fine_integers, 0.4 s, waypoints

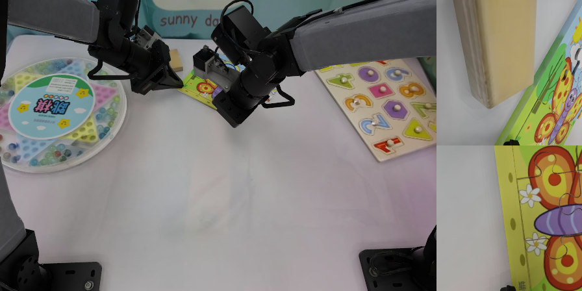R 318 -7 17, 24 28 -93, 74 -67 -1, 0. L 403 96 17, 14 -66 -73, 14 -72 68, 0. Camera -61 44 533, 50 -5 -86, -5 -100 3
31809,-683,1729,-26801,-11929,-5090,0,40317,9596,1738,23852,2309,1086,0

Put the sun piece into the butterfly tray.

33334,-2745,6342,-26408,-12238,-5762,4964,40184,9950,1338,24063,2601,991,0
